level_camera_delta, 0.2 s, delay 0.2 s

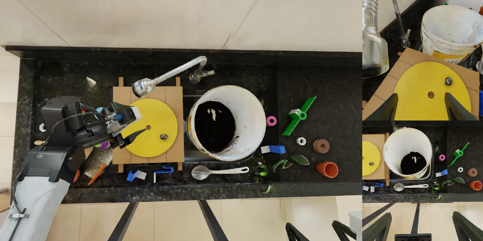R 273 321 -176, 1 88 47, 100 -2 1, 92. L -96 513 45, 73 59 34, 42 0 -91, 70. Camera 692, 6 99 8, 100 -6 0

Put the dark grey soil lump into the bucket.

R500500500 L525534457498531516471
